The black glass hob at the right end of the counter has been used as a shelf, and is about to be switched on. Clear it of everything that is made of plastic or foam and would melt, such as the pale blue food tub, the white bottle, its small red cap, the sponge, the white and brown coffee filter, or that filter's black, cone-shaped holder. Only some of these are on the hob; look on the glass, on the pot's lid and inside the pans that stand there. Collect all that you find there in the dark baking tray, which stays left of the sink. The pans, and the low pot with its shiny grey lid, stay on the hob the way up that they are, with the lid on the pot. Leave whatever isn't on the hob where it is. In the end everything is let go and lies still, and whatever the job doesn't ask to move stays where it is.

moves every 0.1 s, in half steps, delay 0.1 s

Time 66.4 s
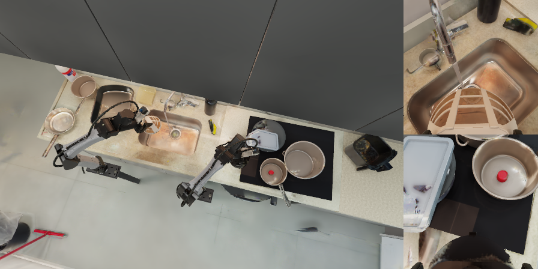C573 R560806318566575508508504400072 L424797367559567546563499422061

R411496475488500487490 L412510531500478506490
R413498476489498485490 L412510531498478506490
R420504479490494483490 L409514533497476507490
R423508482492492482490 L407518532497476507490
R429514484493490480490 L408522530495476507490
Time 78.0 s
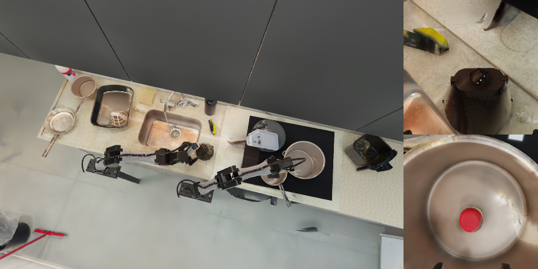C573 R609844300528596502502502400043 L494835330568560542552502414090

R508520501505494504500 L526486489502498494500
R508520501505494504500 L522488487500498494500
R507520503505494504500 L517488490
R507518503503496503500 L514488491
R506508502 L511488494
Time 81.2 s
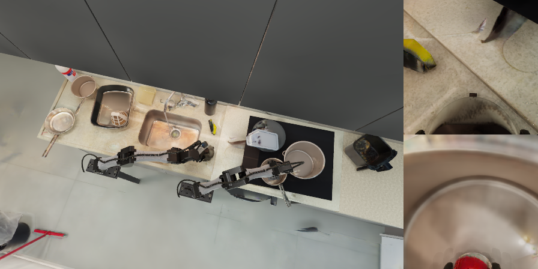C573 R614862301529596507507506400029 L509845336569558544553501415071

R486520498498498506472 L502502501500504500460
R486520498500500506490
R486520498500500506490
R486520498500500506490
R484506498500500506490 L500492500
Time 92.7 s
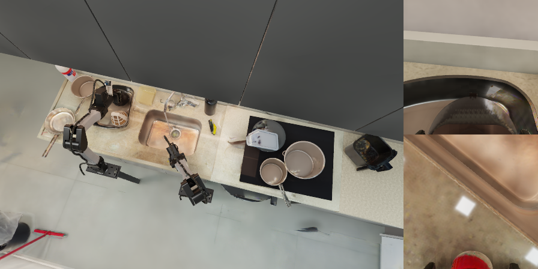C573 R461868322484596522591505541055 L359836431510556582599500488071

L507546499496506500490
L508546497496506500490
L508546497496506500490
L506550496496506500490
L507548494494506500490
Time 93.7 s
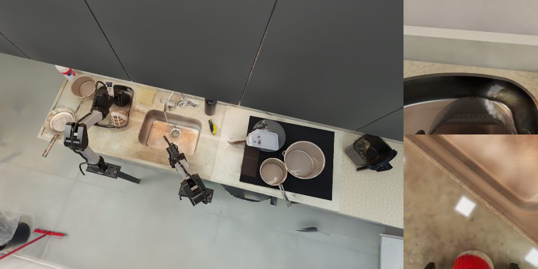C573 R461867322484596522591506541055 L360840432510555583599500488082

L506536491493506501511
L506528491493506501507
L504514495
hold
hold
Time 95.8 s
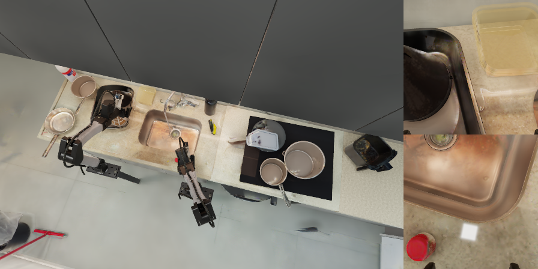C573 R479852324497588547600505499055 L380839404527567569593500464091

R563486541531558504505 L564506431483520506491
R565486541533558505505 L564504433483520506495
R565484541533558505506 L563500435484520507492
R566482544535558505500 L565492440487520506494
R567482542536556506508 L565486444490520504492
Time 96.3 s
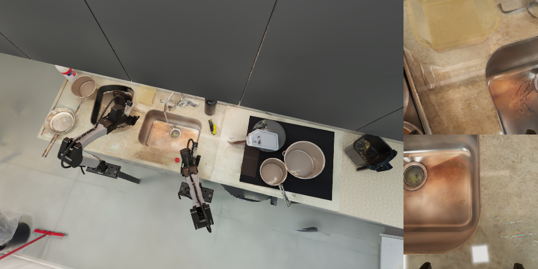C573 R489851329511580559595510469062 L394843391534576555585499448077

R567480542536556506506 L565486444490518504495
R567478542538556507510 L564492442489518506494
R568474545541556506507 L563496439487520510500
R569476543541556506511 L560502438487520512495
R571478539541556506507 L556504436487520512500
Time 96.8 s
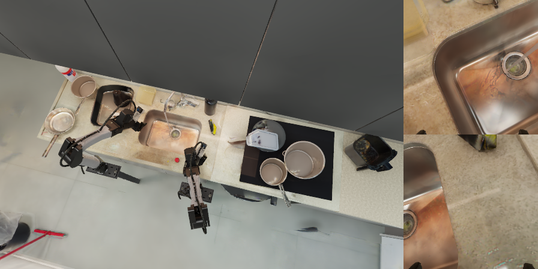C573 R500851335527570566581520445078 L408843379541580543575498433068

R571474537543554506509 L552502435487518512500
R572472535545554507505 L552502435488518513500
R571470533545554505507 L551500432489520511500
R570470530547554506500 L549500431491520512500
R569470526547552506505 L547500431490520513500
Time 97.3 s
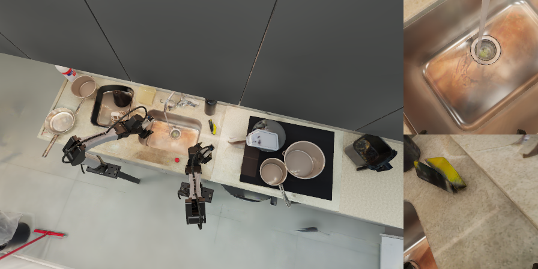C573 R510850339544559568562535430090 L420845366542585531562498422067

R572468520549554507500 L550500430492520514500
R572466518552552506500 L549500431492518514500
R571466516552552506500 L547502431492518514500
R571468511552552504500 L545502432494518515500
R570466509552550504500 L545502432494518515500
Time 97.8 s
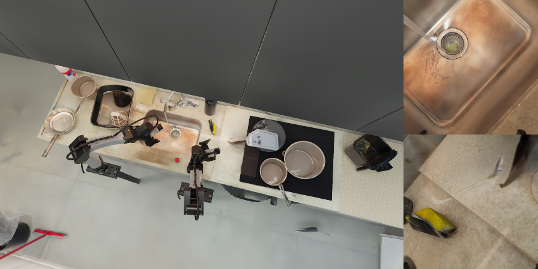C573 R521849342560546565540553425092 L432847352541589519548498412067

R571466507554550505500 L545502432496518516500
R571464505557550503500 L545502432495516517500
R569464504557550503500 L542502433495516517500
R568464502558550502500 L539502436497514518500
R568462502558548502500 L525500448498510516500
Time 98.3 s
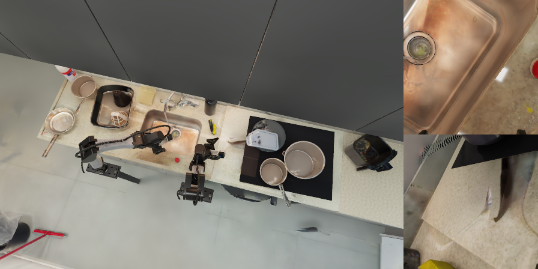C573 R532848343575534557519571432092 L444848338537592510533497406067

R568460503560548500500 L517500457498506514500
R569456506561546499500 L511500468499504513500
R566456507561546499500 L509498471501504513500
R561460503556542499500 L510500474502504512500
R556464501555540498500 L512498470502504512500
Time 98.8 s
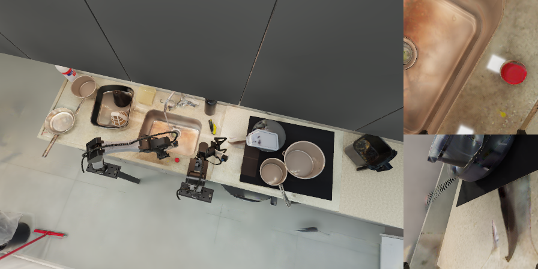C573 R542846345587521545504587451092 L450849331533594507527498404067

R553470497548538498500 L510498470502504512500
R552476495546536499500 L511498472502502512500
R550480494544534498500 L510498474502502512500
R549482492542534497500 L510500474502502512500
R547488491540532497500 L509500473501502513500
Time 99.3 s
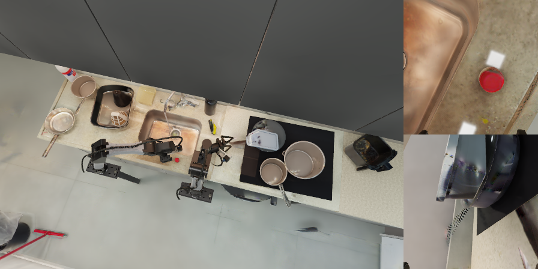C573 R551843346594512533498596472092 L454849325530595505522498402067

R546488493540532497500 L507500473501502513500
R534490490531526497500 L499500480502500512500
R530490490529524499500 L491498490503498510500
R529494488524522499500 L486498497503498508500
R530498490524522499500 L489496500503496508500
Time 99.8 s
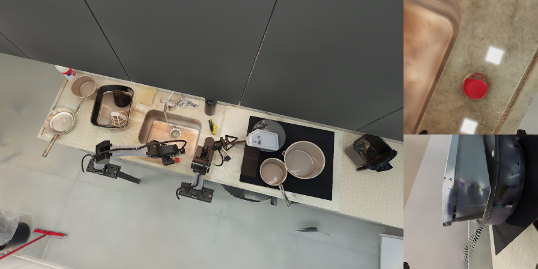C573 R556840347597506523496599490092 L457850322528596503519498402067

R526504489518518499500 L490496498504496506500
R523504490518518499500 L491496501504496506500
R525502491518518499500 L492496499
R527500491520518497500 L496496499
R523502492516516498500
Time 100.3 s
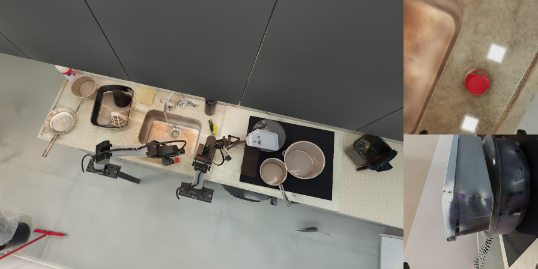C573 R560840347599503516497600500092 L456849322526597505520500402067

R517506490511512500500
R511506489506510500500
R510506491506508500500
R510506491504508500500
R509506493503508499500
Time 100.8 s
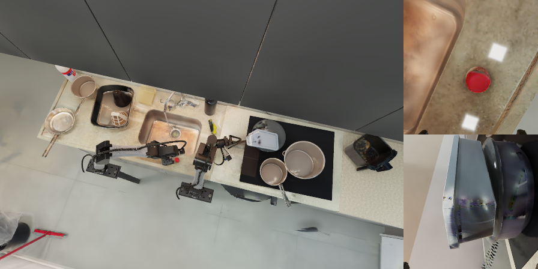C573 R561840346599503514497600504092 L455849322525597506521500402067

R507506492503506499500
R504506495
hold
hold
hold
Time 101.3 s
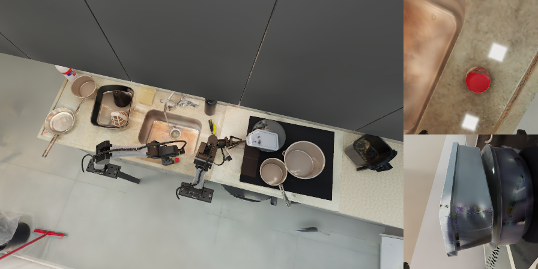C573 R562840345599502511497600505092 L455849322525597506521500402067

hold
R518500503496502500495 L507516499498502499495
R537500504494502498495 L514532497498502499495
R555498507491502496491 L523554496498502499493
R560502511486498497494 L527568496498500499495
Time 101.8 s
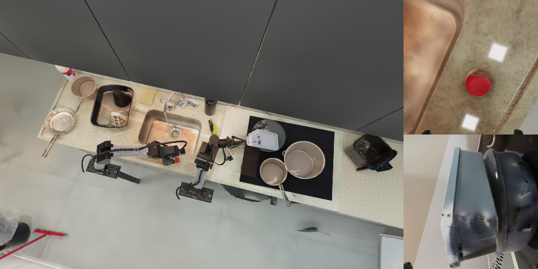C573 R567840344600501506499600506085 L457853322524597506521500402060

R556500516488494497493 L526566495499500497493
R550498520490492498500 L523560496
R544500520489490500494 L518550499499500497495
R539504520489490500500 L513544501
R534508518488490502495 L508542501498500499495
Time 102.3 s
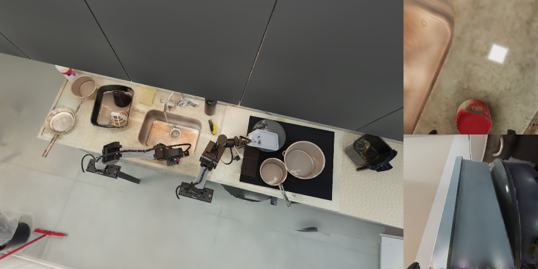C573 R578839345600499504501600505075 L461863322525597505520500402051

R531510519488490502500 L506536502
R519510518488490504491 L502526501498500499493
R508508518490492503492 L496520499500500500495
R500508515490492503495 L492516499
R498508514490494503500 L491514501
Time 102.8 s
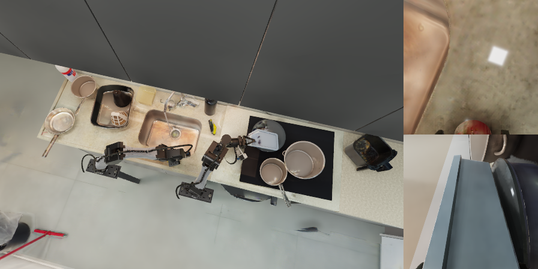C573 R582839345600499505500600504065 L463866322526596506520500402044

R497508514490494503500 L491512501
R497508512490494503500 L492512499
R498506510493494501460 L492510499499500502460
R500504506496496500460 L494506500499500502460
R498504506496498500460 L497502501499500502472
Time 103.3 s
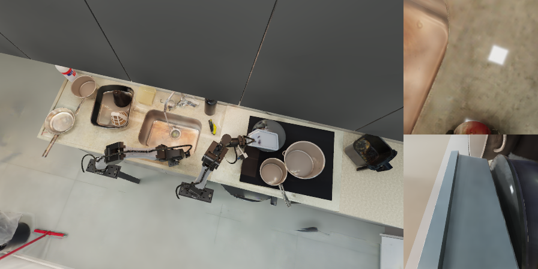C573 R582840347600500507500600502050 L462868322526596506520500402029

R499504502497498501460 L496502500499500502472
R499504502497498501460 L496502499499500502472
hold
R499504502
L497502501
hold
R498504499
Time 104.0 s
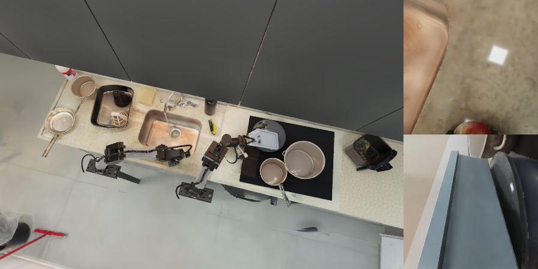C573 R582840347600500508500600501050 L462868322526596506520500402029

R498504499
R499494497 L498492499
R499484497 L498482499
R499466497 L498462499
R499448497 L498442499
R500436496 L504428500
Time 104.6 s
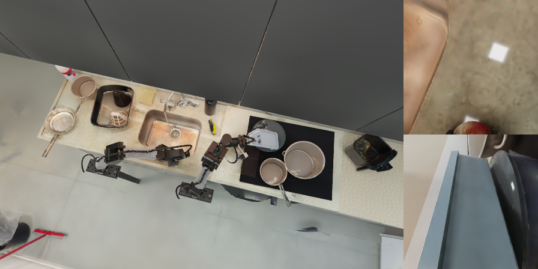C573 R582839347600503509498600498050 L460867322522597505520501402029

R500426496505502498490 L512418503500500494490
R500432496511504494490 L513428501499500491490
R500440496514504493490 L513438501500500489490
R502448494516504491490 L513448501500500489490
R502446494519504490490 L514448502501500487490
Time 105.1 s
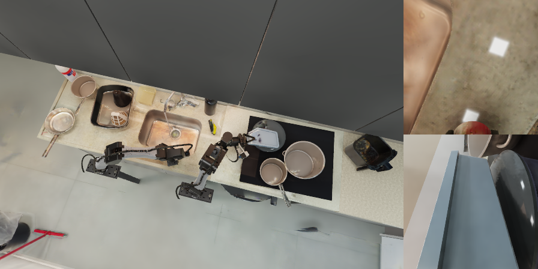C573 R582837348599507510494599491050 L460864322519598505520501402029

R502442494522504489490 L517448500502500486490
R501440496522504489490 L519448501502500486490
R502446494520504489490 L519452501501500487490
R501458496517504490490 L516466502502500490490
R501474496513504494490 L508484501
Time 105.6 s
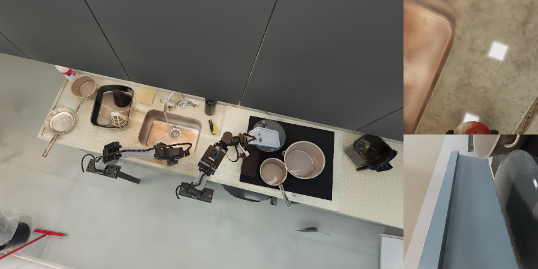C573 R582832348599503511498600497050 L462857322525597505520500402029

R501488496508504497490
R503494499 L497508501
R500496500 L497508501
L498508499
L498508499
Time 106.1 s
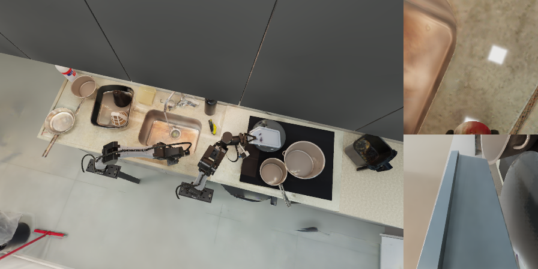C573 R582830347600500508499600500050 L462856322525597506520500402029

R500504500 L498508499
R500504500 L497506501
R500504500 L497506501
R499504502 L498508499
R500504500 L498506499
L498506499
L500506500
R499504502 L500504500
R499504502
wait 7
R485502500491492501490 L487484499
R471500503485484500490 L475466498
R454496501476476501490 L458442498500502500490
R442488505473472498490 L447416498
